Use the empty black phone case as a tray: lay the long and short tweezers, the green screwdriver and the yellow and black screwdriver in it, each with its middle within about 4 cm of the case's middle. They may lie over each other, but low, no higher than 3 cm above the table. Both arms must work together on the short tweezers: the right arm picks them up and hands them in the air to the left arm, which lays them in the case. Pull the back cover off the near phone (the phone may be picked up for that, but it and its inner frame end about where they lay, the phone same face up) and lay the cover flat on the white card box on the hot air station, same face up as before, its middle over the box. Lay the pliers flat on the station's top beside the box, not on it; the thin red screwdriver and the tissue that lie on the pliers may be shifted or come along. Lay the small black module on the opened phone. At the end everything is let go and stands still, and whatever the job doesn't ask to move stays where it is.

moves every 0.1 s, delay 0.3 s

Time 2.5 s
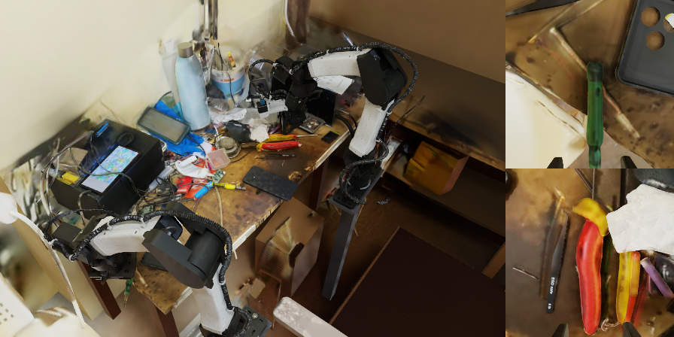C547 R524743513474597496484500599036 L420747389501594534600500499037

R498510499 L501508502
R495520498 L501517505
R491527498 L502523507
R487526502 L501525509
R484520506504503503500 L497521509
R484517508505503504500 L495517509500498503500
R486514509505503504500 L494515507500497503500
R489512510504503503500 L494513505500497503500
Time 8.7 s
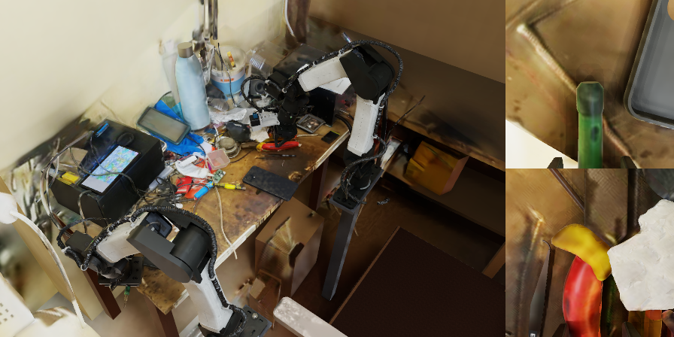C547 R519757513473596498486499599035 L421761392501594533600499500037

R507511495498500497500
R507510496
R505505497
R502501498
hold
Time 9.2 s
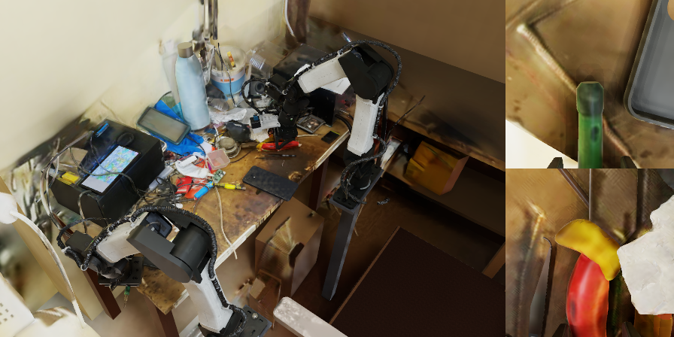C547 R520759512475597497487500599035 L421761392501594533600499500037

hold
R501500499500500500465 L500500500499500500464
R501500499500500500465 L500500500499500500464
R501500500500500500476 L502500500500500499485
R501500500500500500475 L502500500500500499485
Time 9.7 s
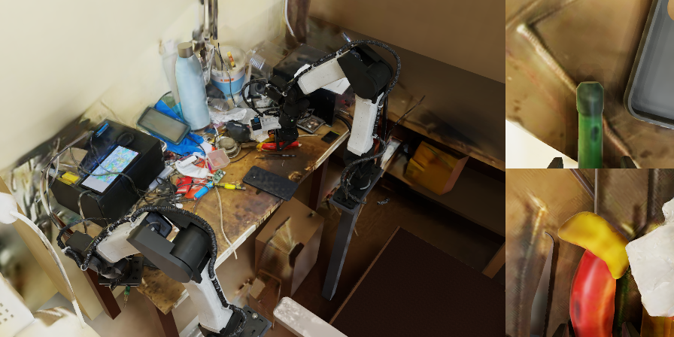C547 R520760512475597496486500599026 L420761392500594533600500500016

R501500500500500500475 L502499500500500499485
L502499500
L502499500
R501493499 L502487500
R501487499 L502474500
R502484494500506500490 L508461503500490499490
R503482489500511501490 L512450507501480501490
R505482481501518501490 L517454511502469503490
R506484475501523502490 L521466511502460502490
